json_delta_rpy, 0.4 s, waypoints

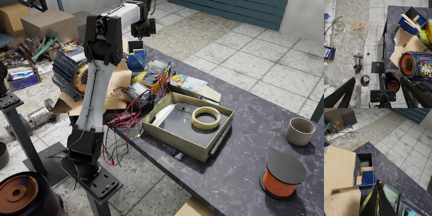R 561 -19 182, 59 45 -67, 65 -75 8, 4. L 279 341 293, 45 -2 -89, -1 -100 2, 95. Camera -205 -760 635, 59 50 -64, 64 -76 0

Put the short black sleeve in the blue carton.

{"right": {"position": {"x": 16.8, "y": 74.4, "z": -36.2}, "rotation": {"roll": 3.7, "pitch": -0.3, "yaw": 4.9}, "grip": 0.00}, "left": {"position": {"x": 0.0, "y": 0.0, "z": 0.1}}}
